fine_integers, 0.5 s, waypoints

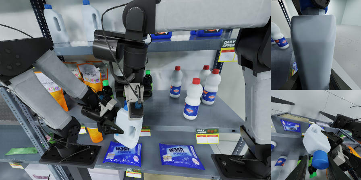R 62 77 208, 16 17 -97, -26 96 13, 48. L 73 110 99, -30 -94 -17, -95 32 -7, 50. Camera -255 11 420, 89 13 -45, 12 -99 -5
6204,7651,20752,-3712,29331,2224,4776,7276,10951,9897,10296,-15255,9572,5038

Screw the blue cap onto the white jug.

5884,7987,21340,-3962,29123,2382,4804,7271,10948,9919,10287,-15243,9576,1026
